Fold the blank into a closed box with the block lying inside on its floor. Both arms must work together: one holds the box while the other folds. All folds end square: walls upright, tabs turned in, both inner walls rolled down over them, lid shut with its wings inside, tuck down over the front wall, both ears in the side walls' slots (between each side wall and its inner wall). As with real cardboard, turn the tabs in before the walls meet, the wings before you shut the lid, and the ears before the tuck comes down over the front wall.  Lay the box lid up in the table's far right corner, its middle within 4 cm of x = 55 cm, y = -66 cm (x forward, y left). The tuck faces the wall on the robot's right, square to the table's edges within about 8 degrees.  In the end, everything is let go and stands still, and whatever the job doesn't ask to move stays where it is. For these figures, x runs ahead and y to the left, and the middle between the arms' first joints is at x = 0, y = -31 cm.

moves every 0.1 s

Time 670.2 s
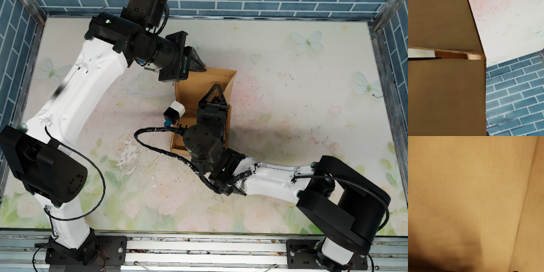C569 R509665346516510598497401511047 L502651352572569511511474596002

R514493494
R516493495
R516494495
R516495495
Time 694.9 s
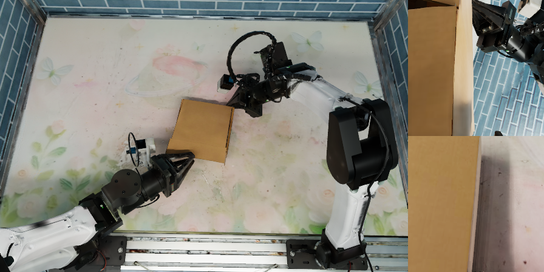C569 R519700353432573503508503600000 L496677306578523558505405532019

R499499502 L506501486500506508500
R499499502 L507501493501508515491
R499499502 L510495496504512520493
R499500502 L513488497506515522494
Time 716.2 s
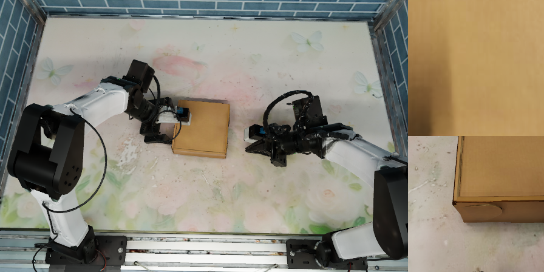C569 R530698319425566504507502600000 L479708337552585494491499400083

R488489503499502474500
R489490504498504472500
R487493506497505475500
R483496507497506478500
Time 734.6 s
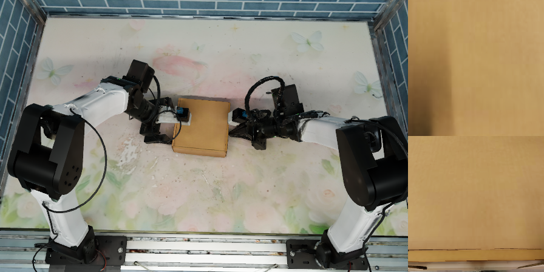C569 R520708334420559506509502600000 L479708337552585494491499400083

hold
hold
hold
hold
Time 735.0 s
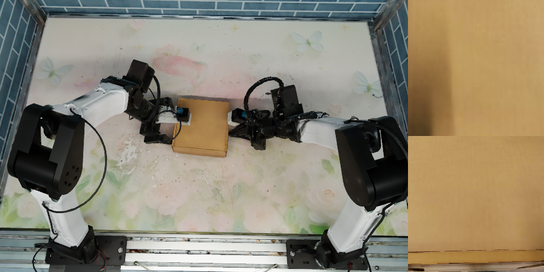C569 R520708334420560507510502600000 L479708337552585494491499400083

hold
R507498498
R514497496
R520495493
R524492492
R528486491
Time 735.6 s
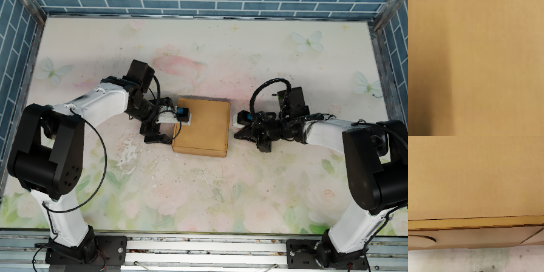C569 R525707332421561507511503599000 L479708337552585494491499400083

R529480490
R531474485501497502500
R533471480500496503500
R528472488499496504500
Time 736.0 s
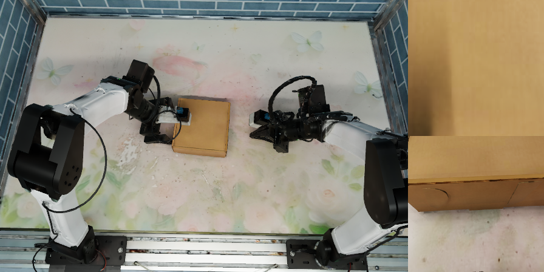C569 R536702330423563510513500599000 L479708337552585494491499400083

R523474497498495505500
R511479501498495505500
R503483501499496506500
R498492495498496505500
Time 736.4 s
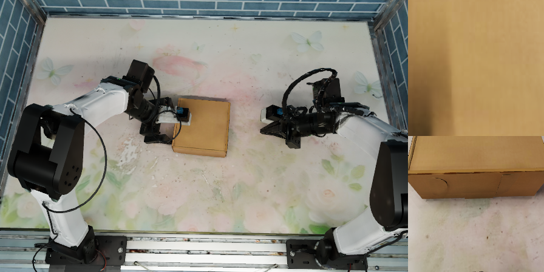C569 R541697332423563509511499599000 L479708337552585494491499400083

R497495494497497505500
R497494497498498506500
R497494499499498506500
R497494500499499505500
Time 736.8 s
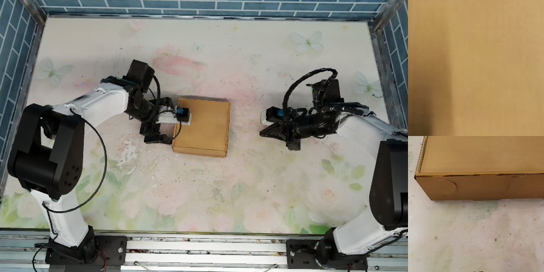C569 R541697330422562507509501600000 L479708337552585494491499400083

R498495501500499503500
R500496502
R501498502
hold
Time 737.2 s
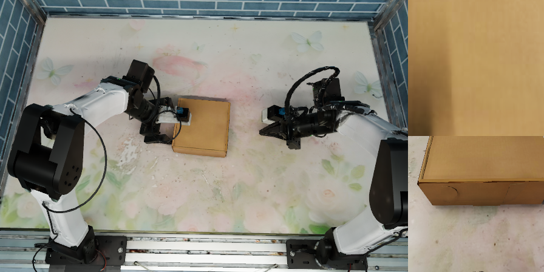C569 R540695330420560506508501600000 L479708337552585494491499400083

hold
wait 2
R510492497500505500500
R520484494500510500500
R529475490500515500500
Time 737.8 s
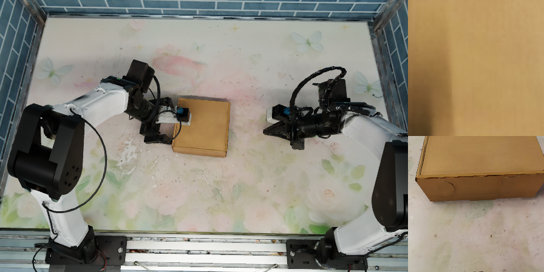C569 R543695331420560509512501599000 L479708337552585494491499400083

R532468486500517500500
R531468485499517500500
R532473485496517500500
R533477484495518500500
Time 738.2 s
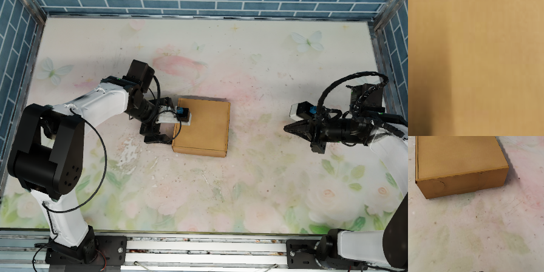C569 R554683329423559526529497596000 L479708337552585494491499400083

R528482484494516500500
R522494486490517497500
R518505490485517494500
R518514492481519492500 L509499501500499500500
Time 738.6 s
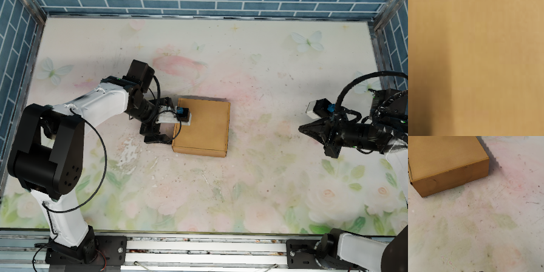C569 R562678326429561535546503589000 L479708337552585494491499400083

R520518492480521490500 L518499501500498499500
R521516493482523489500 L526499501500496499500
R522514493483525488500 L530498503500495498500
R523514492484526488500 L530499504500494498500
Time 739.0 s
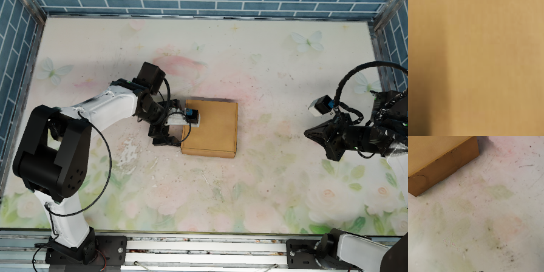C569 R567681325439571535560513579000 L485708335553585494492498400083

R523515492484526488500 L528499505501493498500
R524514492485527489500 L528499505501492498500
R524513491486528489500 L529500505501492498500
R524511491488528489500 L533501505501491497500
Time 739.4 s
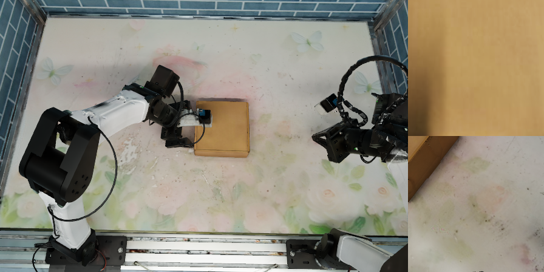C569 R573684323455581537580518557000 L495707334554584497497498400083

R524509491490528489500 L538501506501490497500
R525507492491529489500 L542502506501489497500
R525507492492529489500 L545503507501488496500
R526505492494530490500 L546503510501487496500
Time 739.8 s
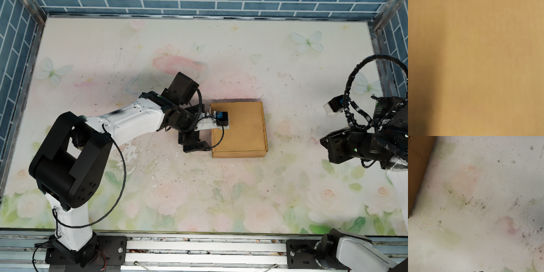C569 R579685321471588538593516535000 L507707331556583500504497400083

R527504492495531490500 L547502513502486496500
R528502492497531490500 L548500515503485495500
R528501493498531490500 L549499516503484495500
R528500493499531490500 L548499517503483495500
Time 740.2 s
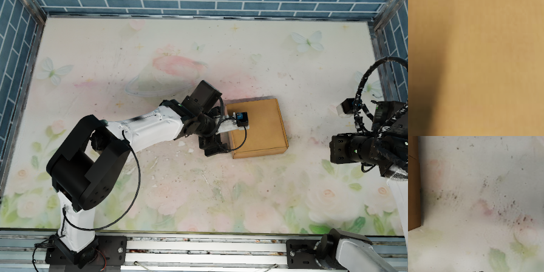C569 R585685318487591540599511508000 L520708331557582506514497401083

R528499493500531490500 L548499518504483495500
R528497493502532490500 L547499519504482494500
R529496492503532490500 L547499519504481494500
R528495492504531491514 L547499521505480494500
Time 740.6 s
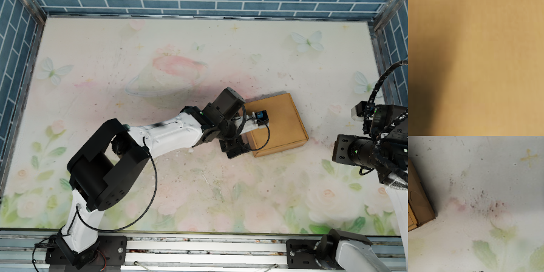C569 R590684316503591541598505482001 L534708332558580514527497404083

R527494492505530491506 L547499522505479494500
R524494493506527491521 L546499523505478494500
R522493494506524492515 L543501522505477494500
R521492495507523492533 L538500522505477494500
